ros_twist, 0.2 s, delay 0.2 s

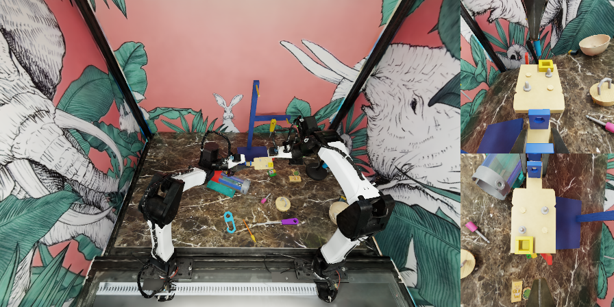R 384 -163 239, 31 44 -85, 93 7 37, 0. L 389 -22 184, 12 -98 -17, -94 -6 -35, 20. Camera -106 52 886, 62 0 -78, 0 -100 0

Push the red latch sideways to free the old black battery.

right_twist: {linear: {x: 0.010, y: 0.010, z: -0.019}, angular: {x: -0.02, y: 0.00, z: -0.04}}
right_gripper: {position: 0.000}
left_twist: {linear: {x: 0.000, y: 0.000, z: 0.000}, angular: {x: 0.00, y: 0.00, z: 0.00}}
left_gripper: {position: 0.000}
